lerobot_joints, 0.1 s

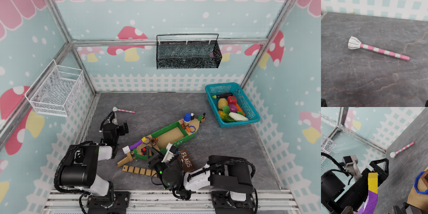R joints 82 109 40 70 53 60, 193 97 172, 87 49 1, 24 -43 -87, 37. L joints -2 88 23 44 -5 -4, 392 310 100, 92 7 -38, 10 -99 4, 93. Camera -118 47 886, 63 0 -78, 0 -100 0
{"right_j1.pos": 81.9, "right_j2.pos": 108.9, "right_j3.pos": 40.1, "right_j4.pos": 69.7, "right_j5.pos": 52.6, "right_j6.pos": 60.1, "right_grip.pos": 40, "left_j1.pos": -1.6, "left_j2.pos": 88.5, "left_j3.pos": 23.0, "left_j4.pos": 43.8, "left_j5.pos": -5.5, "left_j6.pos": -4.5, "left_grip.pos": 100}

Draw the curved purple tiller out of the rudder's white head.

{"right_j1.pos": 79.5, "right_j2.pos": 111.9, "right_j3.pos": 43.7, "right_j4.pos": 69.8, "right_j5.pos": 50.1, "right_j6.pos": 60.1, "right_grip.pos": 40, "left_j1.pos": -1.6, "left_j2.pos": 88.5, "left_j3.pos": 23.0, "left_j4.pos": 43.8, "left_j5.pos": -5.5, "left_j6.pos": -4.5, "left_grip.pos": 100}
